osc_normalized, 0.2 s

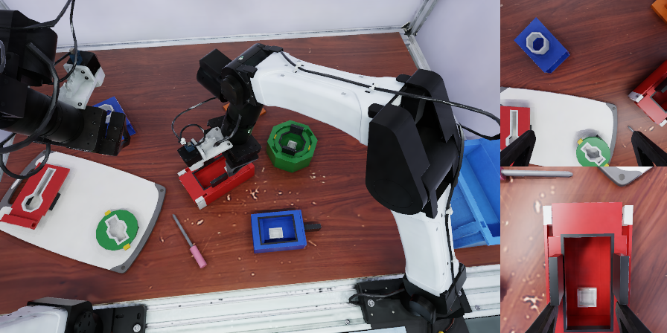R 299 36 65, -17 31 -94, 87 50 1, 53. L 309 249 186, 37 -7 -92, -26 -97 -3, 94. Camera 10 11 617, 44 -5 -90, -9 -100 0

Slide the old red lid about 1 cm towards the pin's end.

[-0.016, 0.030, -0.001, 0.000, 0.000, 0.000, -0.13, 0.000, 0.000, 0.000, 0.000, 0.000, 0.000, -1.00]
